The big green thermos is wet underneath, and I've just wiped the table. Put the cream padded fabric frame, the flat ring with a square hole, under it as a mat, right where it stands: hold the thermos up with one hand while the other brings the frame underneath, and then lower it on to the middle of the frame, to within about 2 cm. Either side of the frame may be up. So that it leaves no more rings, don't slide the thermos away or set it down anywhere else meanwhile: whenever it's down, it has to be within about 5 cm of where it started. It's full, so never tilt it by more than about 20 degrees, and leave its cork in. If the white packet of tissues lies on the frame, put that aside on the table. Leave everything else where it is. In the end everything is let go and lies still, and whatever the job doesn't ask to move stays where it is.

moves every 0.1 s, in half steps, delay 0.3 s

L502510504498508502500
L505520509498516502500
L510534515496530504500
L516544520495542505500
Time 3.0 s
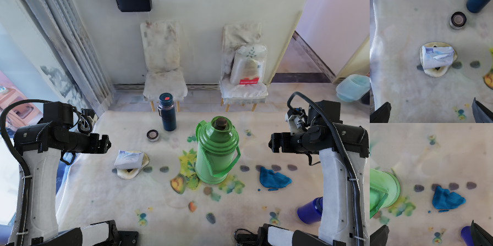C551 R585638331503588548600499495092 L414639334503588547600499495092

L521548522493550505500
L523550523495554505500
L523548523495556507500
L525548521497558506500
L525546521496558504500
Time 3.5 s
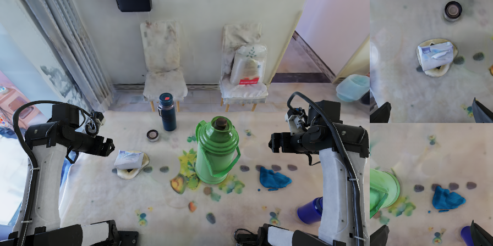C551 R585638331503588548600499495092 L416647338509591541596503473092

L525548521495558505500
L525546523496558504500
L527546523496558504500
L527546521496560502500
L527546521496560502500
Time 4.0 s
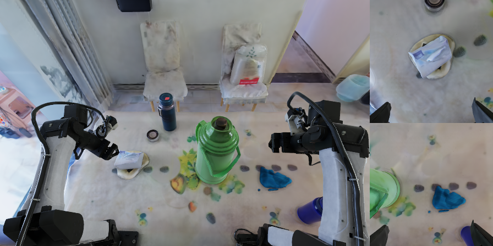C551 R585638331503588548600499495092 L417657342516593532583505444092

L527548521496560502500
L529548521496558502500
L529546521496558502500
L527546521496558502500
L525544523498558502500
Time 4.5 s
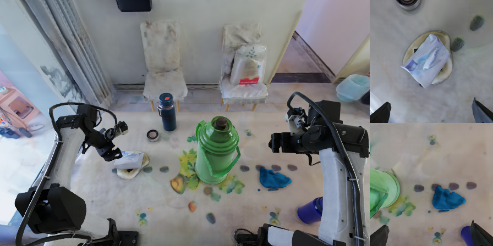C551 R585638331503588548600499495092 L420667346521596520559504420092

L523538525500554504500
L519524524502542502500
L515516524504536502500
L511510525506532501500
L511508525506528501500
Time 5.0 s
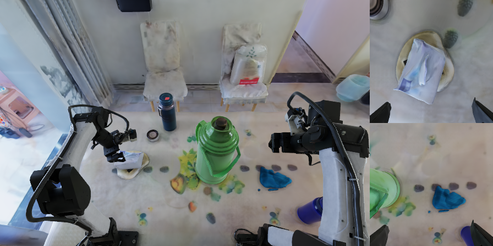C551 R585638331503588548600499495092 L424678348523597506531498405092

L511508523506526501500
L511504521506520501500
L511502521504518502500
L511504523504518502500
L509506521504518502500
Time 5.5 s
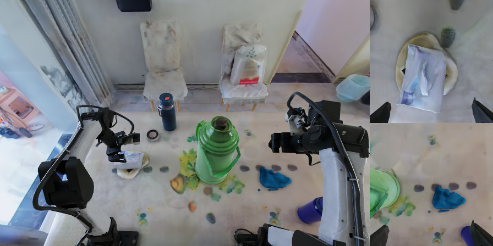C551 R585638331503588548600499495092 L424682350522598501516498401092

L508504517504516500500
L508498517506512499500
L508494517506508499500
L508492515506506499500
L506492515506504497500
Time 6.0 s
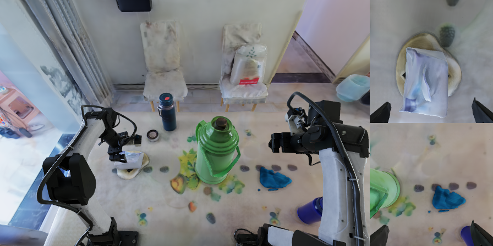C551 R585638331503588548600499495092 L425684351521598499508497400092

L506492515506504497500
L506492515506504497500
L507494511
L507496507
L506498503
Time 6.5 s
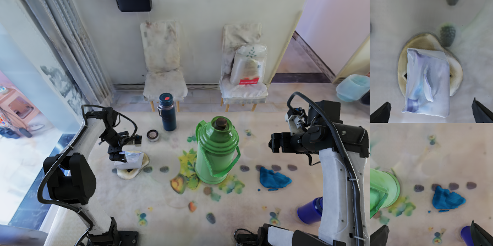C551 R585638331503588548600499495092 L425683352521598500507499400092

L504498504
hold
hold
hold
hold
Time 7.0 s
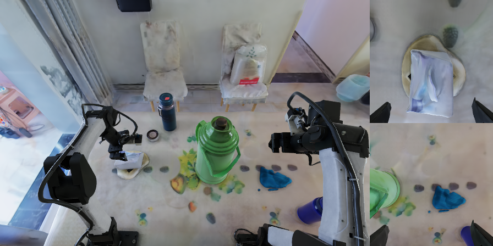C551 R585638331503588548600499495092 L426683353521598501505500400092

hold
L502520500498498496500
L504540502497498492500
L504558498495498493500
L502572484489498493500
L502574480490498497500
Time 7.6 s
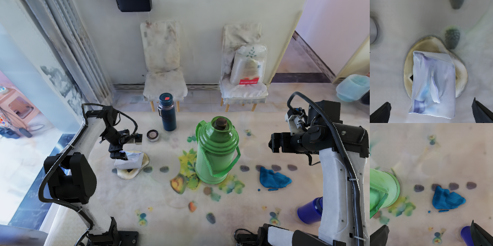C551 R585638331503588548600499495092 L426684356523597504505503400092

L501572478490498497500
L499568476490498499500
L499568476490498499500
L499550476492498499500
L497538478490498499500
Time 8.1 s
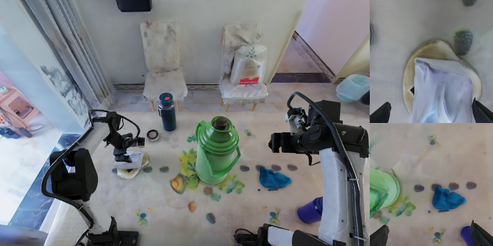C551 R585638331503588548600499495092 L427696356525597504505502400092

L497520476490498501500
L496514480492498501500
L496514482494498501460
L496514480494498501460
L496512484494498501460
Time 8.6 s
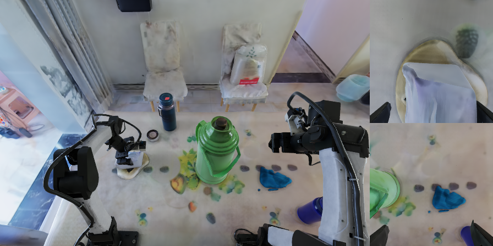C551 R585638331503588548600499495092 L427700356526597503505501400092

L498510484494498501460
L498508486494498501460
L499506488496498500460
L499480488
L499452488
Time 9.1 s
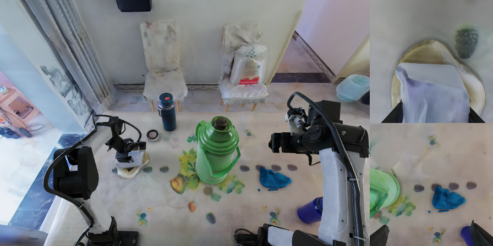C551 R585638331503588548600499495092 L427701355526597503505501400062

L497430494
L496412517508500501490
L496422537518500502490
L495438543522500501490
L496452535520500502490
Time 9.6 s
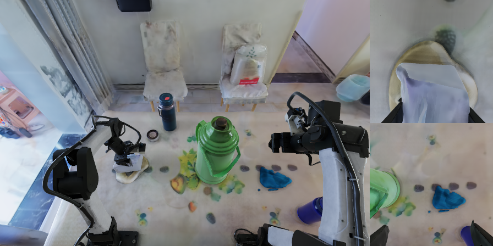C551 R585638331503588548600499495092 L428698348526596491505489401062

L496452533518500502490
L496454533518500502490
L496454535518500502490
L497462527516500502490
L498474516512500501490
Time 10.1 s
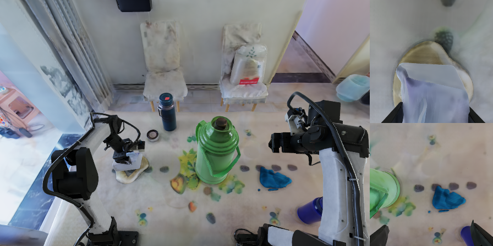C551 R585638331503588548600499495092 L428695350526596493505492400062

L497486508506500501490
L499496506
hold
hold
hold
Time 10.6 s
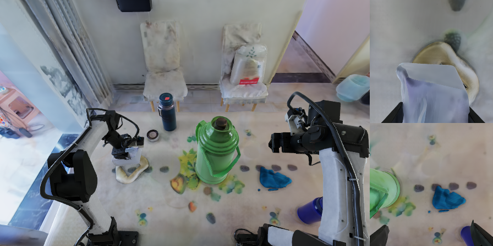C551 R585638331503588548600499495092 L428690354526597500505499400062

L520504484
L540506467
L560508447
L573512433494498501490
L572516431494496503490
L546518448492494503490
L546520448492494503490
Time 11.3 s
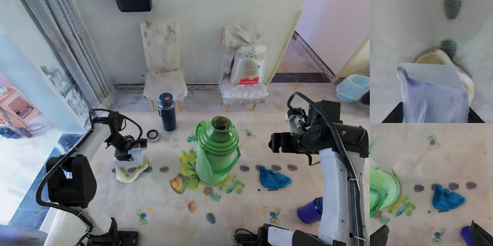C551 R585638331503588548600499495092 L435689349525597502504502400062

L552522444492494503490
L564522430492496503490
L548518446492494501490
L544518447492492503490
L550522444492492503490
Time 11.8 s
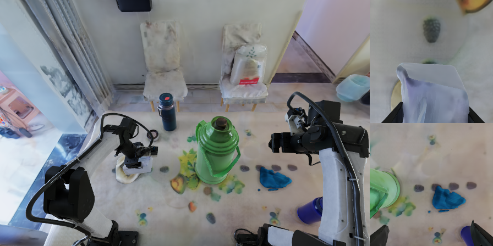C551 R585638331503588548600499495092 L447690339524597502503502400061

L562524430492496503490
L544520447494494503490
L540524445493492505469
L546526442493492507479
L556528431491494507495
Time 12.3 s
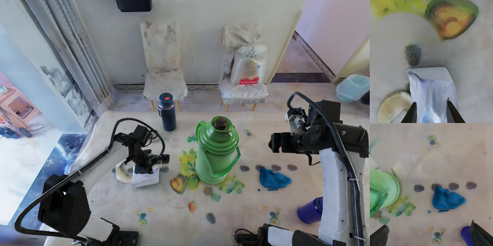C551 R585638331503588548600499495092 L459690330524597503502502400022

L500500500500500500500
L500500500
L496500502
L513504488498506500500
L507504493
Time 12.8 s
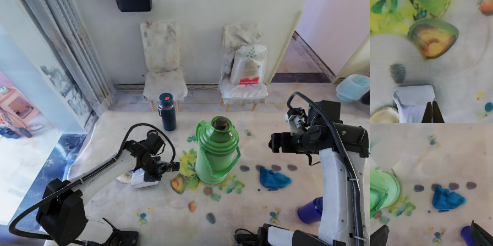C551 R585638331503588548600499495092 L465690326524597504505503400000

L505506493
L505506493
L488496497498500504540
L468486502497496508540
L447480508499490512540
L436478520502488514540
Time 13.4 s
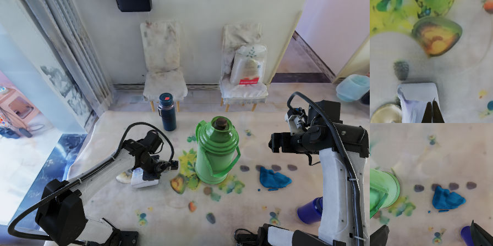C551 R585638331503588548600499495092 L466689325524597503503503400017

L450486516503492512540
L453494516503494510523
L455498511501494510508
L451500510501494510500
L459498509503496510500
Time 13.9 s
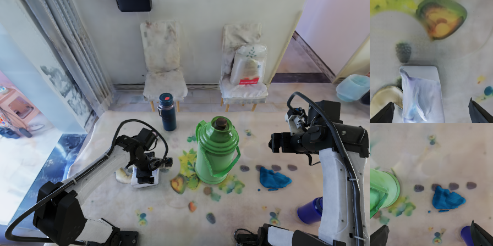C551 R585638331503588548600499495092 L458686327517598503508501400090

L464500506503496508500
L468502504501496508500
L470504503499496508500
L470504502499498508500
L470504502499498506500
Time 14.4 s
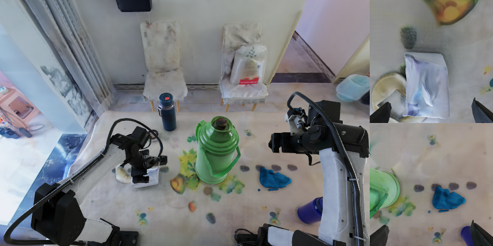C551 R585638331503588548600499495092 L451686328513599505512503401092

L472504501499498506500
L478504501
L484504498
L488504497
L488504497
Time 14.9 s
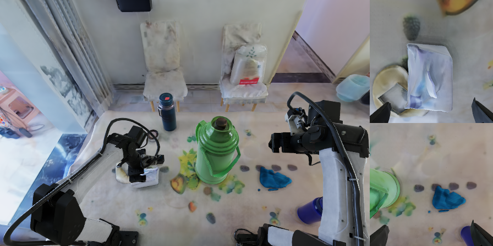C551 R585638331503588548600499495092 L448686329511599505514503401092

L488504497
L490504497
L492504497
L494502497
L496502496
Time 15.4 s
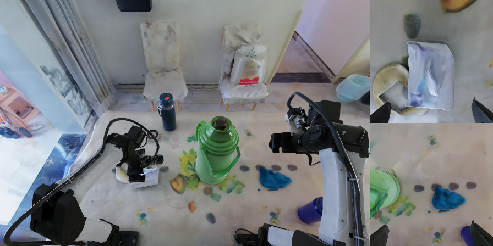C551 R585638331503588548600499495092 L447686329510599505514503401092

L498502498
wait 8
L498520498500498500500
L496538498
L496550498500496500500
L498550500
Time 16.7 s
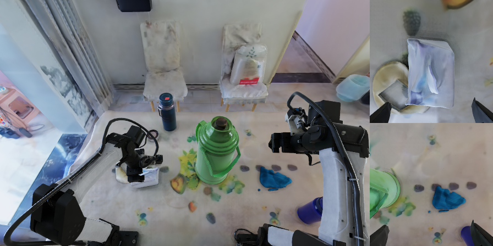C551 R585638331503588548600499495092 L446687329509600504514503401092

L502548500
L502546500
L504546502
L504550500
L504554498494498503500
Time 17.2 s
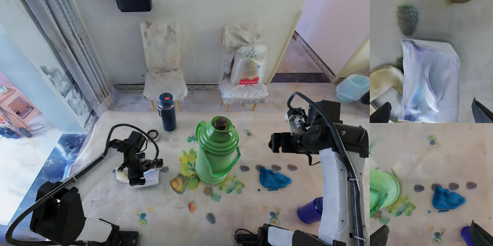C551 R585638331503588548600499495092 L446695329510599506515505401092

L505554495494498503500
L506552497494498501500
L506552497494498501500
L505540495494498501500
L505526493494498501500
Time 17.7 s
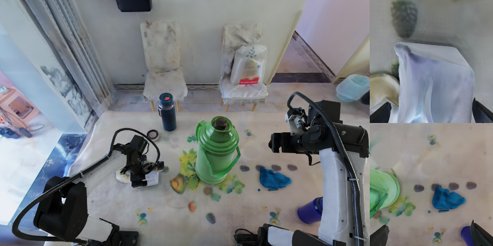C551 R585638331503588548600499495092 L446703330510599507515505401092

L505516495
L505516495
L505516495496498500495
L505514495496498500495
L504512496496498500491
L504508496496500500491
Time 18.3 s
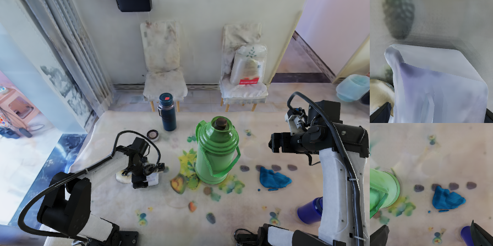C551 R585638331503588548600499495092 L446706330509599506516505401090

L504506496498500500491
L504504498498500500491
L502502498500500500491
L502502498500502500491
L500502498500502500491
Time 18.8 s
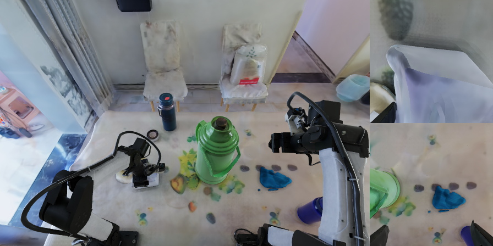C551 R585638331503588548600499495092 L446708330509599505517503401076

L500502498500502500495
L500500498500502500495
L500482498500502500495
L500464498500500500506
L502448502
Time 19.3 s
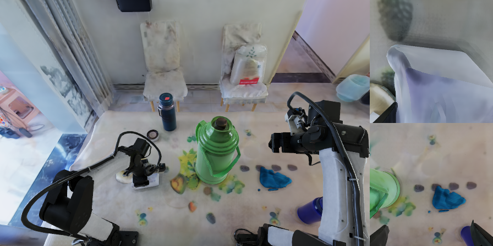C551 R585638331503588548600499495092 L446708330509599505517503401075

L503434512
L507438525511500495500
L510446533517500494500
L507456529515500494500
L507462525513500494500
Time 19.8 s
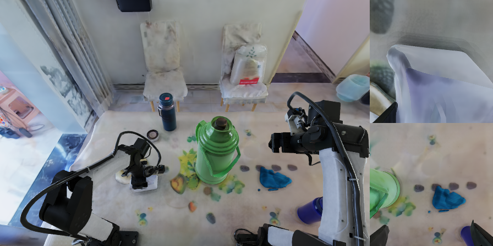C551 R585638331503588548600499495092 L445704326507600498516497401075

L507462525513500494500
L507462525513500494500
L507468521511500495500
L503482512506500497500
L500494504
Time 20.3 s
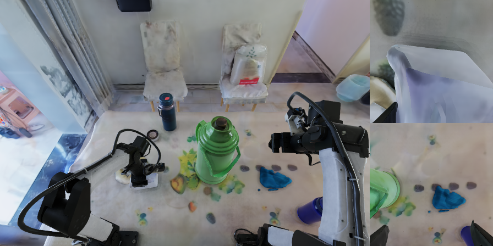C551 R585638331503588548600499495092 L446701328508600502516501401075

hold
hold
hold
hold
L518500484498504500500
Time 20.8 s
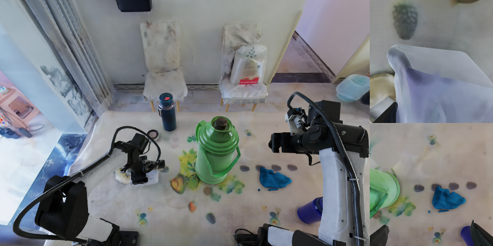C551 R585638331503588548600499495092 L447699330509599505516503401075

L536500468498510500500
L555500451498514500500
L561500440498514500500
L555506435494512501500
L550514430492510503500
L550516428491510505500
L548516428491508505500
